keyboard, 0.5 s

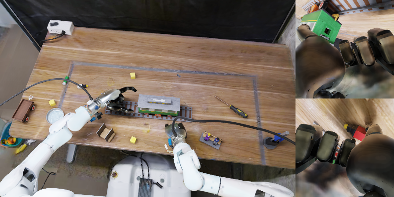R 112 1119 332, -15 99 7, -1 7 -100, 36, tips 34 -135 244, 36 -182 245, 32 -137 144, 51 -142 133, 63 -144 118. L -77 1037 481, 83 56 -9, 10 1 99, 94, tips -54 115 236, -58 226 234, -17 148 143, 1 156 132, 19 161 122. Camera 1135, 0 90 44, 100 0 0

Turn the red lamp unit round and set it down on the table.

R> f1 x31 thumb 3 -8 -3 index 2 11 -4
